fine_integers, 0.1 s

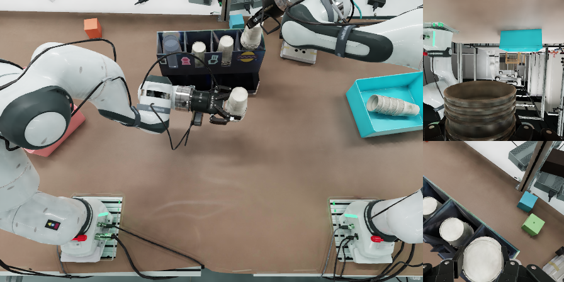R 647 -86 334, 35 31 -88, 66 -75 0, 51. L 360 -37 236, -15 -99 0, 99 -15 0, 74. Camera -34 79 1033, 32 -2 -95, 0 -100 2
64692,-8571,33438,-27047,-10226,-6756,5054,36032,-3745,23617,13233,11369,-13197,7370

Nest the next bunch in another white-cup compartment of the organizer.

64506,-8852,31540,-27090,-10247,-6746,1120,36032,-3745,23617,13243,11378,-13180,3341
